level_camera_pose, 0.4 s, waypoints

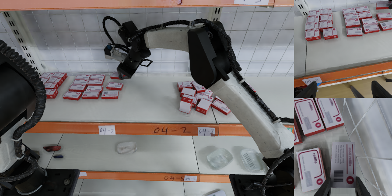R -115 432 636, -46 82 32, 38 -15 91, 35. L -406 336 360, 16 65 74, 98 -1 -21, 80. Camera 473, -2 67 74, 100 3 0
R471608409454582532538485591035 L398584340516565574598499479080

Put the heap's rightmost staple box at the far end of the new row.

R471609409454583532538486592022
